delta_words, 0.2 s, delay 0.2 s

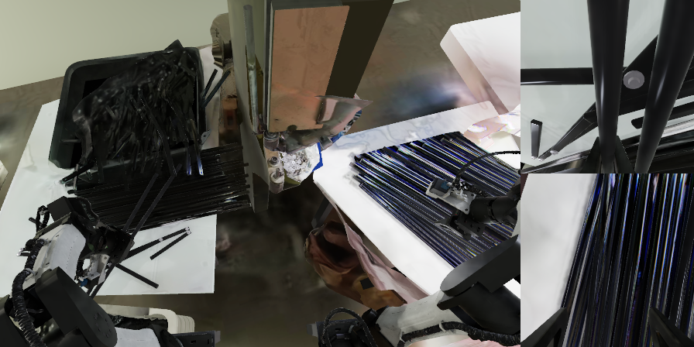R 470 691 247, -20 93 32, 52 -18 84, 74. L -357 779 185, 13 97 20, -89 3 45, 10. Camera 798, 0 89 46, 100 0 0

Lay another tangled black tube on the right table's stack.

R left 54 up 15 near 12 tipnear 1 ccw 3 tipright 3 open 10 L left 1 up 26 near 14 cw 1 close 10
